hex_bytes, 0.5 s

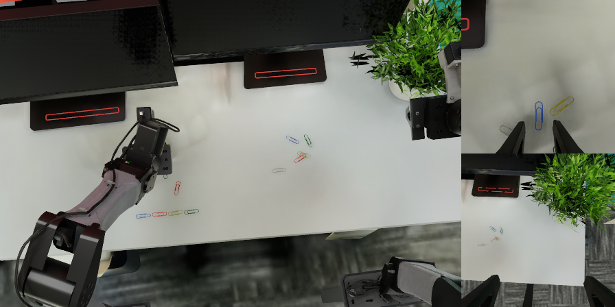R 357 799 327, -4 88 48, 99 -2 11, 92. L -180 1092 342, -3 87 49, 100 0 6, 31. Camera 1120, 0 95 30, 100 0 0

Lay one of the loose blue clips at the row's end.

80080080080080080000079A7F08657FF802800ADA
